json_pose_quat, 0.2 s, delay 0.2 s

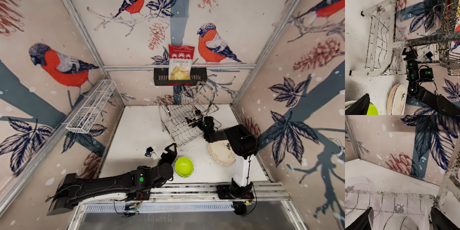R 497 -84 126, 82 56 -12, 56 -83 0, 77. L 185 72 207, 88 -36 -32, 20 -33 92, 90. Camera -48 62 797, 64 0 -77, -1 -100 -1
{"right": {"position": [0.497, -0.084, 0.126], "rotation": [0.195, -0.715, -0.219, -0.635], "gripper": 0.077}, "left": {"position": [0.185, 0.072, 0.207], "rotation": [0.445, 0.722, 0.373, 0.377], "gripper": 0.090}}

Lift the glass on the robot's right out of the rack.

{"right": {"position": [0.496, -0.082, 0.114], "rotation": [0.195, -0.727, -0.219, -0.621], "gripper": 0.078}, "left": {"rotation": [0.444, 0.722, 0.373, 0.377]}}
